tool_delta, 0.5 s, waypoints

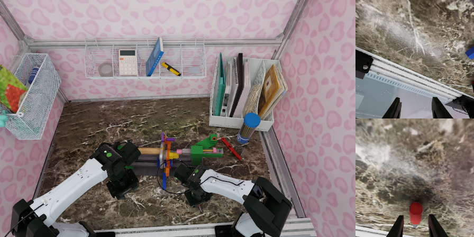R 87 953 225, 4 99 -10, 91 0 41, 33. L -188 828 223, 14 97 -20, 82 0 57, 38. Camera 979, 0 82 57, 100 0 0

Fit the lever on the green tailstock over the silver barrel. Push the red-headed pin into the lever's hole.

R498515423501510483501 L500500500500500500501
